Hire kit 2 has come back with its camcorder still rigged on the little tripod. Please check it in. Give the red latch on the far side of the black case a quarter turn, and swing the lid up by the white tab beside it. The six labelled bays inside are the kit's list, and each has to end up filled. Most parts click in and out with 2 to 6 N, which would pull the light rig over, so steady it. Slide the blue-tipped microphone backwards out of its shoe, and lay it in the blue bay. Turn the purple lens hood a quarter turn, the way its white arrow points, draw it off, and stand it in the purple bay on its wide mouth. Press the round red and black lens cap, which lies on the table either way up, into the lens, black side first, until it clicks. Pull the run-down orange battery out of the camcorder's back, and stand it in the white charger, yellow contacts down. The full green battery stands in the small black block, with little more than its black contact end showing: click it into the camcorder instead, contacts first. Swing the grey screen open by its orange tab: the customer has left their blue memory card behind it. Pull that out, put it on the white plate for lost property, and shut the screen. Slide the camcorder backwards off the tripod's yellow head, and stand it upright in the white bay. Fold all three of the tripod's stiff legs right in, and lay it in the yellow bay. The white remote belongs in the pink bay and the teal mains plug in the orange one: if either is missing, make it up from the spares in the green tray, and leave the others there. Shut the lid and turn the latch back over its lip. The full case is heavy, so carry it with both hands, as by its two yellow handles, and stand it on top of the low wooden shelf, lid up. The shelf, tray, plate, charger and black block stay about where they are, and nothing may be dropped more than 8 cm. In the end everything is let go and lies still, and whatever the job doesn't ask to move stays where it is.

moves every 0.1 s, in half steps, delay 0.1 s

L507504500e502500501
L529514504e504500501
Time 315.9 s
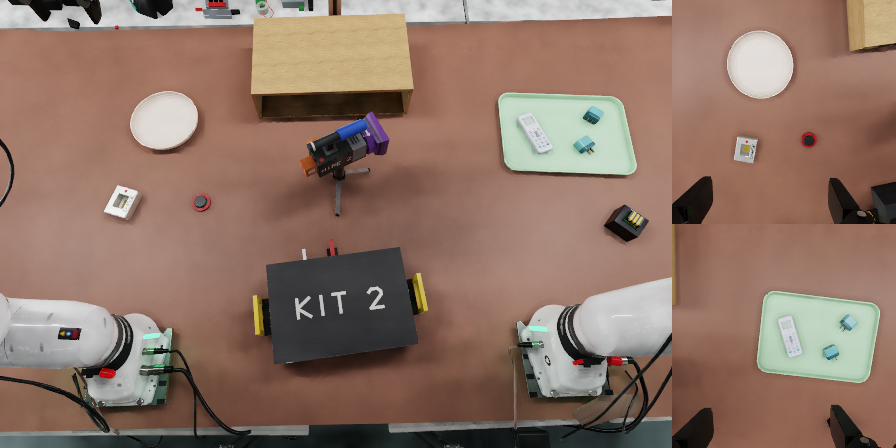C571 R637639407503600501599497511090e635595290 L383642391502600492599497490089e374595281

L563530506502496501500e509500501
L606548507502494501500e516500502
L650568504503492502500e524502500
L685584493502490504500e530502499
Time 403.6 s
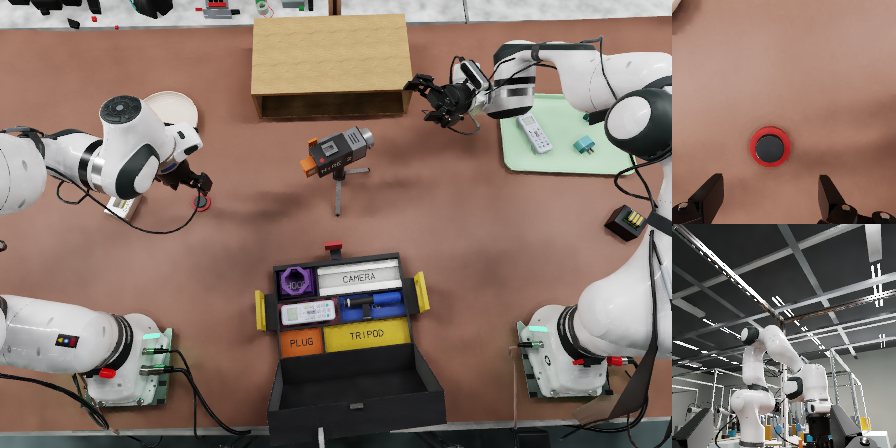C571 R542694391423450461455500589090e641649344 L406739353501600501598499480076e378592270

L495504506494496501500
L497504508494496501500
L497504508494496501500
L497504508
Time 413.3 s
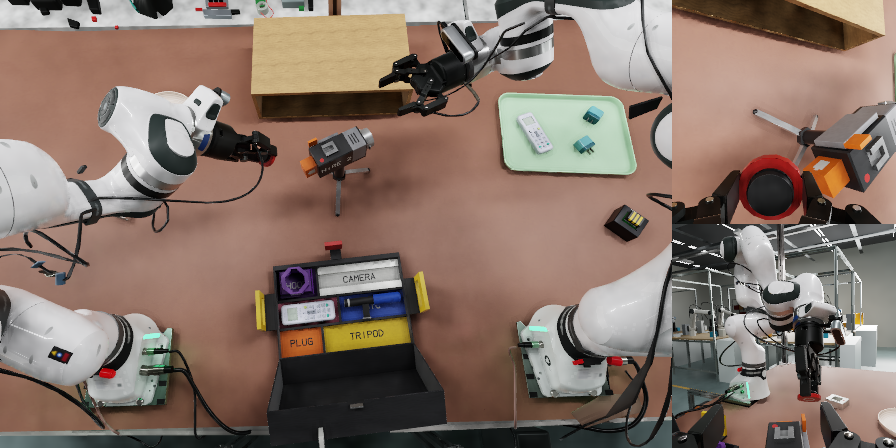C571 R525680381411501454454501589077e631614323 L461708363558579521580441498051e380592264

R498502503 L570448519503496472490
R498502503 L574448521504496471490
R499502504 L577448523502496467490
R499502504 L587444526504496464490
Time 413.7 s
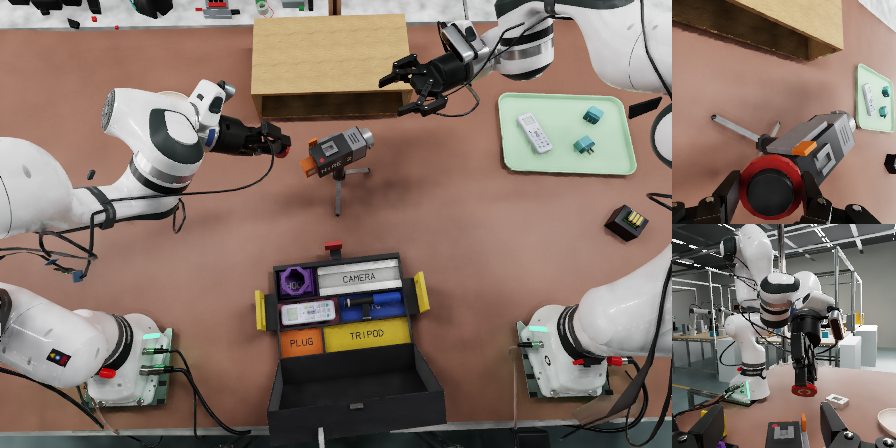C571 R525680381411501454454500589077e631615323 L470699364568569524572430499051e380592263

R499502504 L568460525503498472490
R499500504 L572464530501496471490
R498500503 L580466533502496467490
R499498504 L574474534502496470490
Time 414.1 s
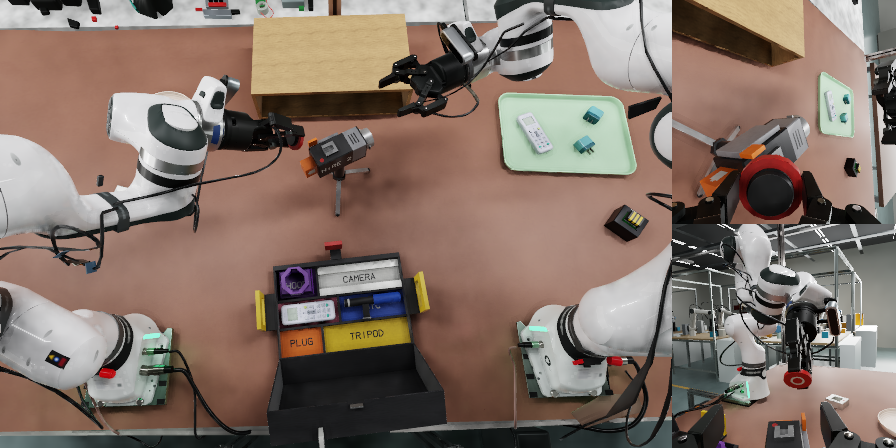C571 R525681381411500454454500589077e631615324 L479691365577558527560420499051e380592264

R499496504 L576478538502496470490
R499494504 L580480540501496468490
R499494504 L586480542501496464490
R498496503 L589482544501494461490
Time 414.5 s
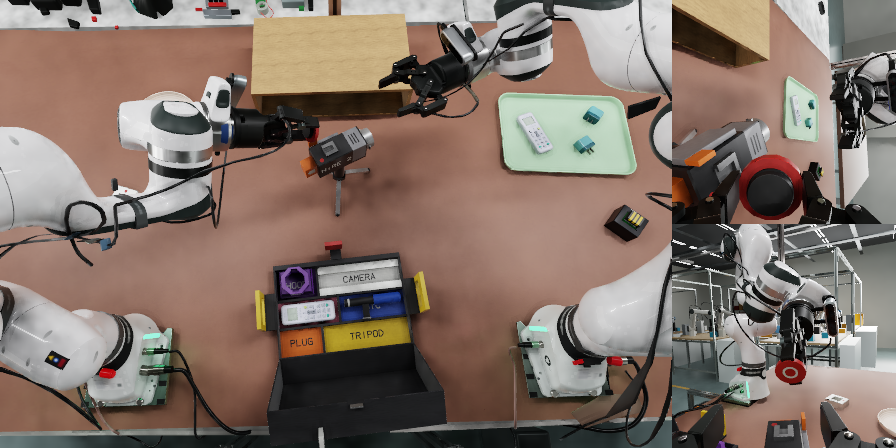C571 R525681381411500454454500589077e631615324 L489685366585544529546411499051e382592266

L589486547501494461490
L589490547501494461490
L569498545501496471490
L563506546501496471490
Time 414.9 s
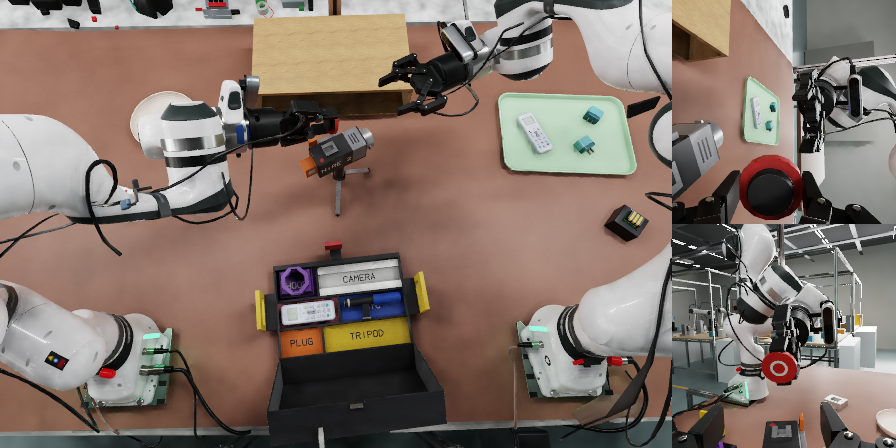C571 R525681382411500454454500589077e631615324 L499680368592527530528404500051e385593272

R500496497 L559508545500494473490
R500496497 L557508544501494471490
R501496498 L550512541501494478490
L544514539501494481490
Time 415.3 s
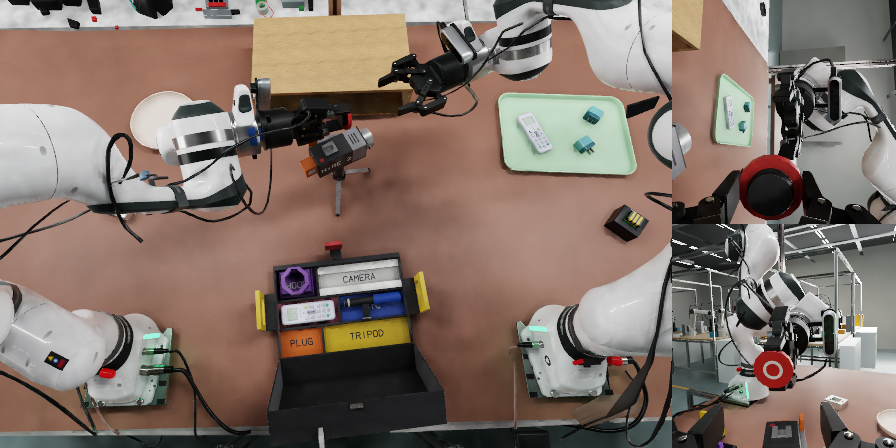C571 R525681382411500454454500589077e631615324 L506679370594515530515401500051e388595278

L538514540502494484490
L535514537502494484490
L535514537502494484490
L533516536501494486490
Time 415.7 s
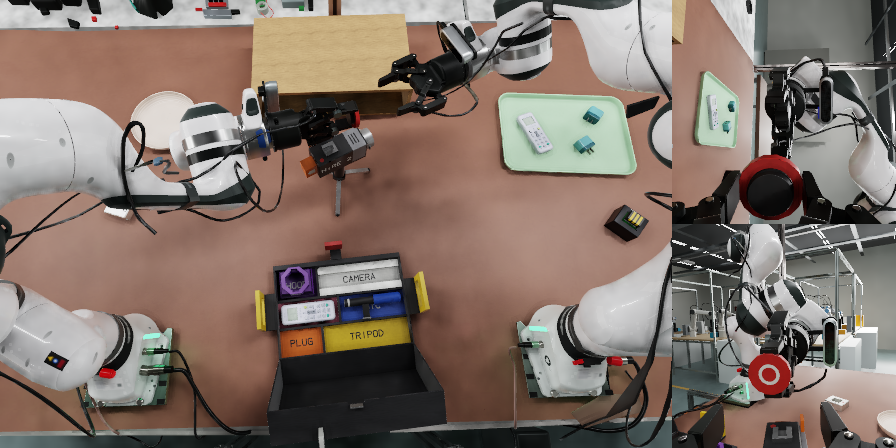C571 R525681381411500454454500589077e631615324 L510678371595507530508400500051e390597282

L532518538501494486490
L528518537501494488490
L521518535501494491490
L517516534501494496490
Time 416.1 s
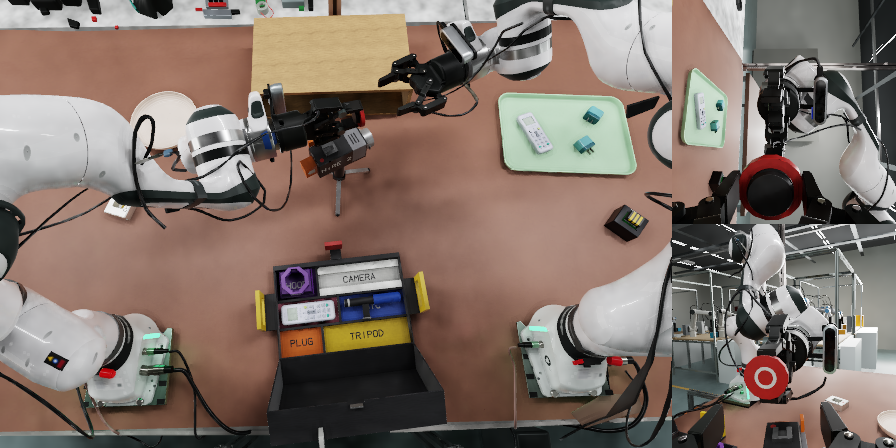C571 R525681381411500454454500589077e631615324 L513678372595502530502400500051e391598285

L514514532501494496490
L512512531501494496490
L511514530500494497490
L510516527
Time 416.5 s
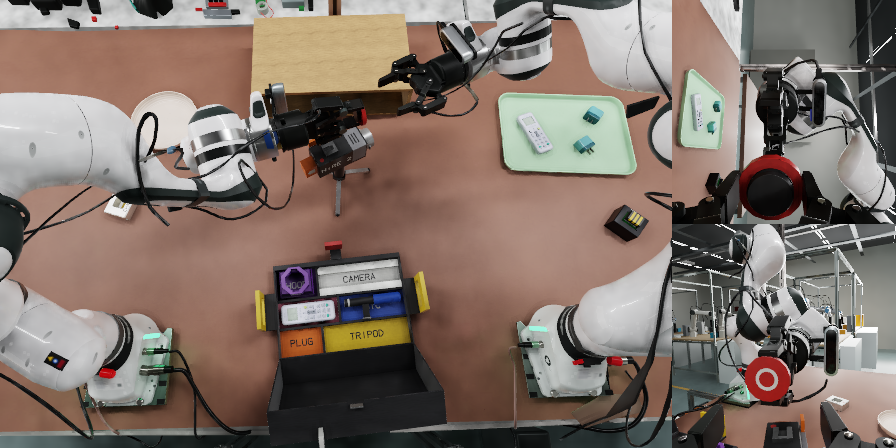C571 R525681381411500454454500589077e631615324 L514678373595500531501400500051e392599287

L509514519
L506508512
L502502504
L498496499
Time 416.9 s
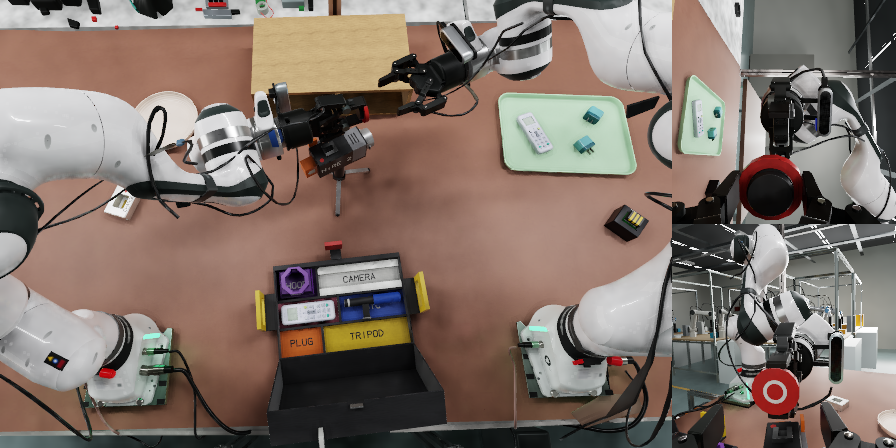C571 R525681382411500454454500589077e631615324 L515681376595500532500400500051e394600290

L498494496
L496494495
L496494495
L496494495
L496494495
L496494495
L496494495
L496496495
L496496495
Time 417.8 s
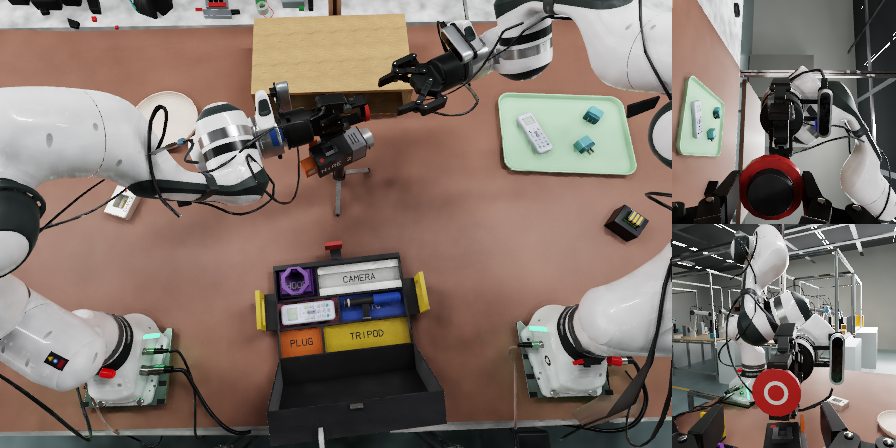C571 R525681382411500454454500589077e631615324 L515680376595500533500400500051e394600290

L496500495
L496502495
L496504495
L498502496
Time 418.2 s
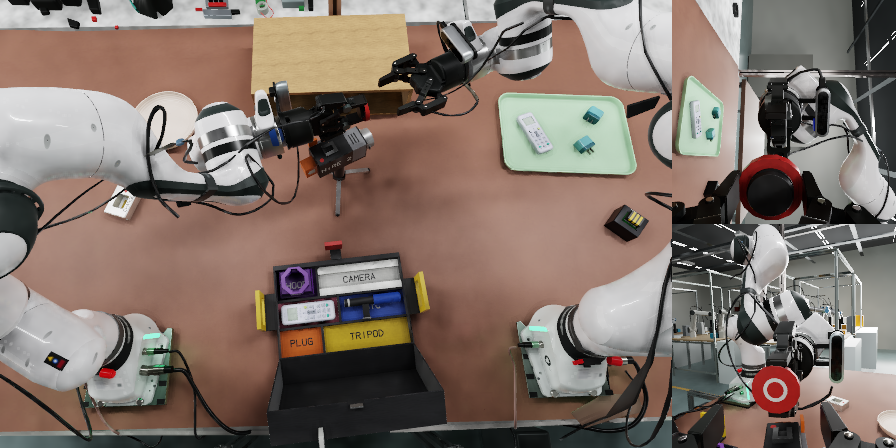C571 R525681382411500454454500589077e631615324 L515680376595500532500400499051e394600290

L498502499
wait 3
R487502488500512500500
R473504476500524500500
R459506468500530500500
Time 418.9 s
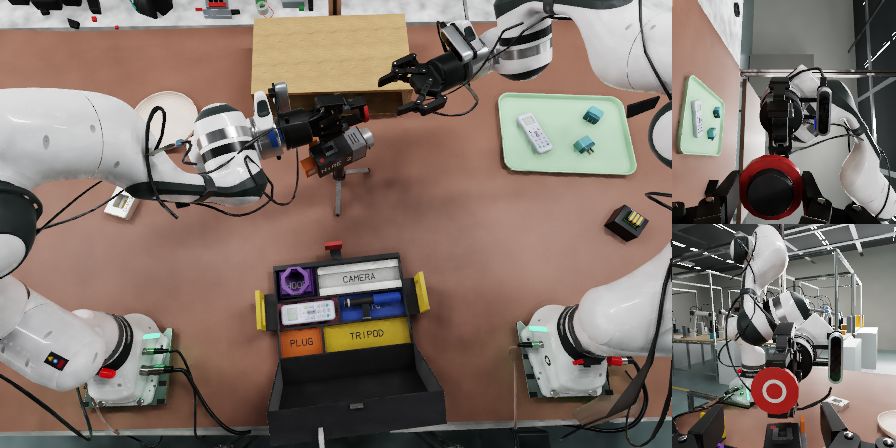C571 R524680382411499455455501589077e631615324 L515680376595500532500400500051e393600289

R456508461503528500500
R470510466505522496500
R474508474505516496500
R477508484505512496500
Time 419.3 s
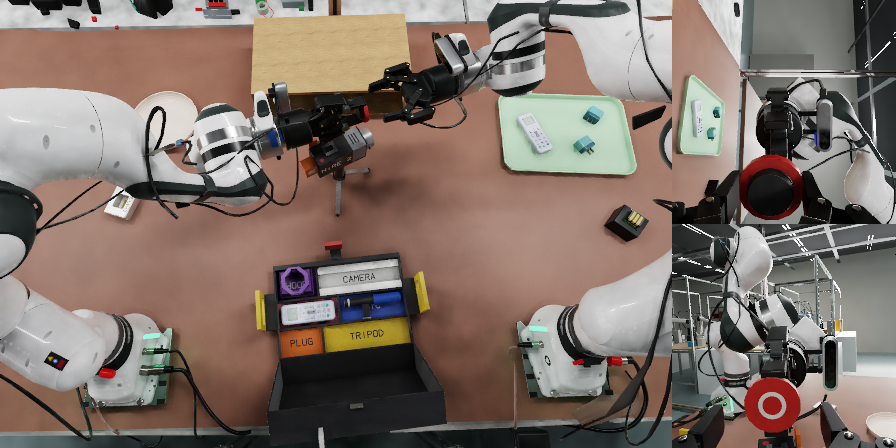C571 R518680377407497463463502593077e630611319 L515680376595500532500400500051e393600289

R475508490506510499500
R476508492506508499500
R476508492506508499500
R477508494506508499500
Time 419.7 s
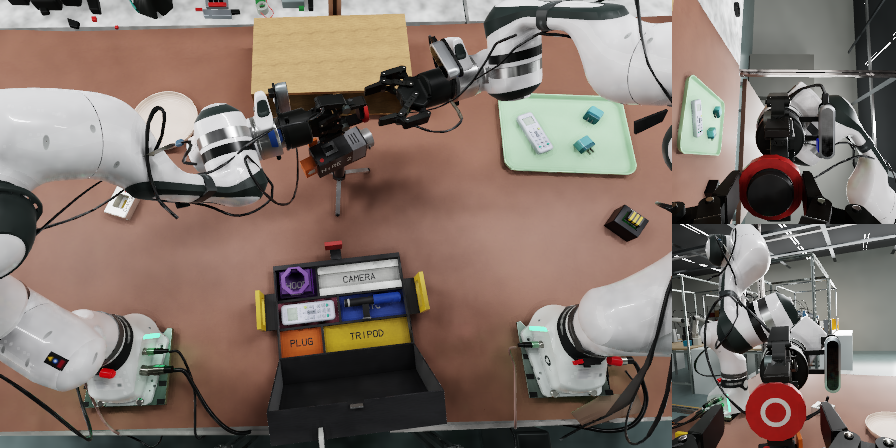C571 R516680375407498465465502593077e629610318 L515680376595500532500400500051e393600289

R475508494506508499500
R475510494506508499500
R481510496506508499500
R485510497506508499500
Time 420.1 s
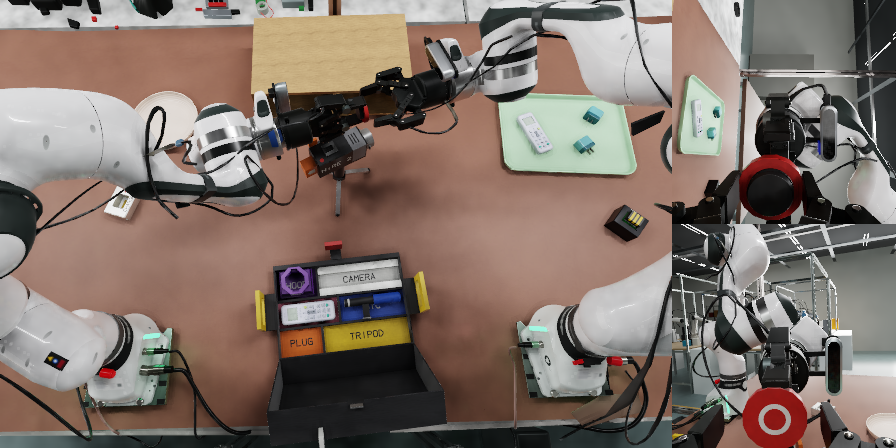C571 R513680374406498465465502594077e628610317 L515680376595500532500400500051e393600289

R490510500506508499500
R493508500506508499500
R494508501506508499500
R493508500506508499500
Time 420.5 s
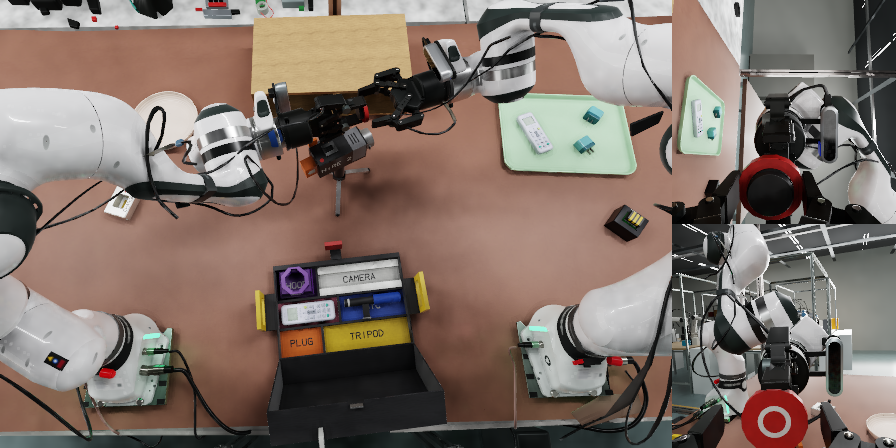C571 R512680375406498466466502594077e628609317 L515680376595500532500400500051e393600289

R495508496504506498460
R498504496504504498460
R500500497503502500460
R503498500501500498460
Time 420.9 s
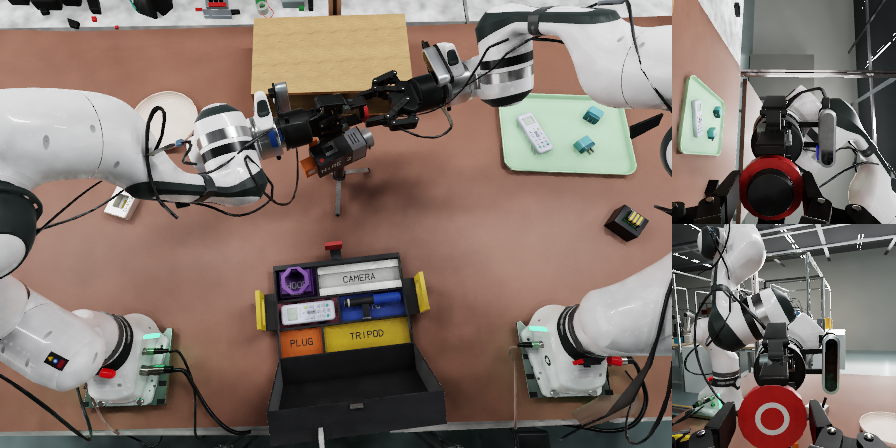C571 R511681374405499468468500595056e627609316 L515680376595500532500400500051e393600289

R503498500500500500460
R503500500500498500460
R503500500500498500460
hold
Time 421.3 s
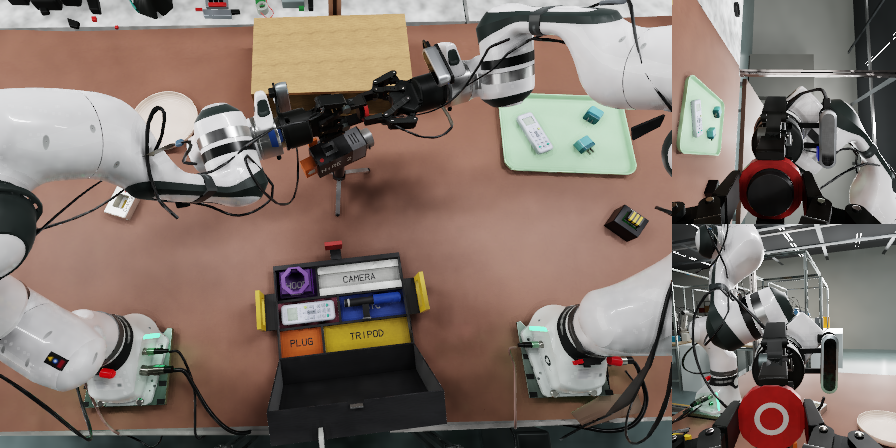C571 R511681374405499469469500595052e627608316 L515680376595500532500400500051e393600289

hold
hold
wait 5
L499500502500500500519
L499500502500500500519
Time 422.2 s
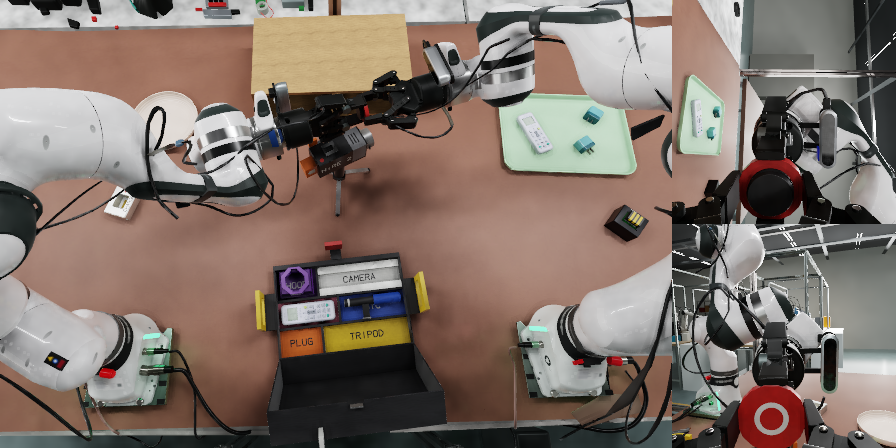C571 R511681374405500469469500595052e627608316 L515680376595500532500400500051e393600289

L499502502500500500519
L500500500500500500512
R496500502
R494500501 L504500495
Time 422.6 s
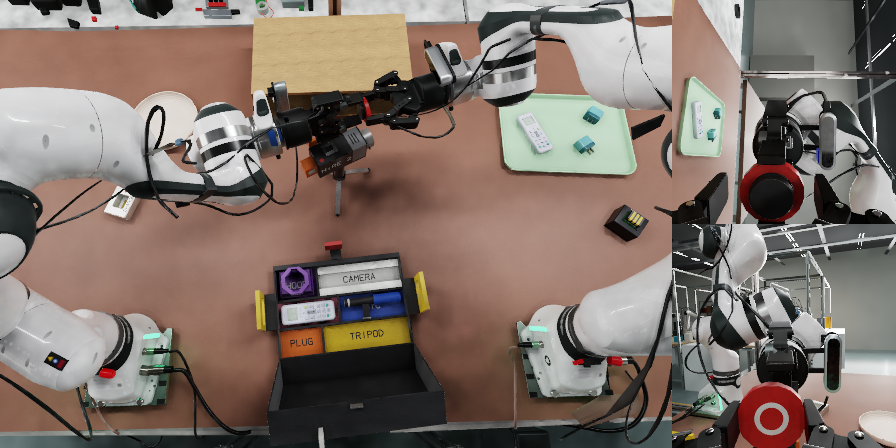C571 R512681374405499468468500595052e627608316 L514680376594500533500400500070e393600289

R494500501 L504500495
R494500501 L504500495
R494500501 L504500495
R494500501 L504500495
R496500502 L502500497
R495500504
R496502505
R498502506 L477500491
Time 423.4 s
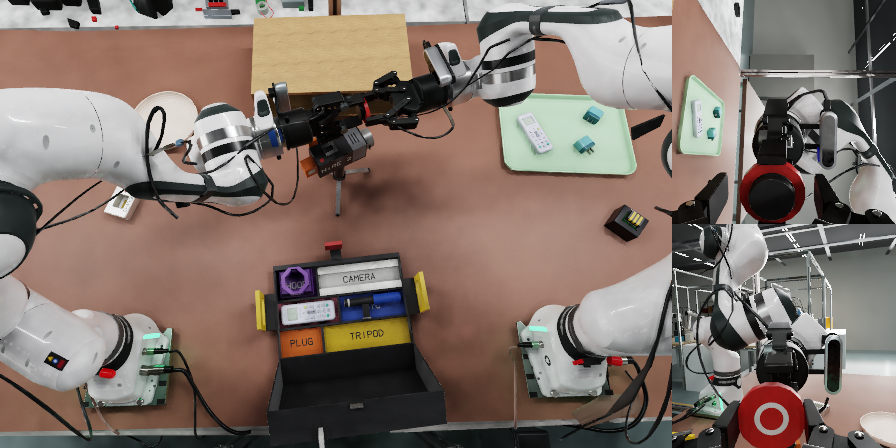C571 R512681374405499467467500595052e627608316 L515680376595500532500400500070e393600289

R498502506 L454500484
R499504504 L434502475
R499502504 L415498468
R520502510 L411500456
R542502518 L414502445
